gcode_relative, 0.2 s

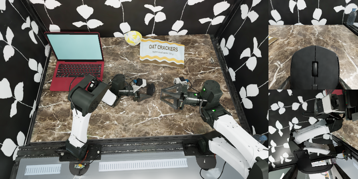R 197 -96 220, 22 97 -8, -24 -2 -97, 53. L 297 -55 63, 1 -99 -13, -100 -1 0, 61. Camera -97 47 858, 46 -2 -89, -4 -100 0

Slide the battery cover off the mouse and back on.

T1 G91 G1 X0.0 Y0.0 Z0.0 A0.0 B0.0 C0.0 S48.3
T2 G91 G1 X0.3 Y-1.6 Z-5.4 A2.4 B-0.3 C0.0 S50.6
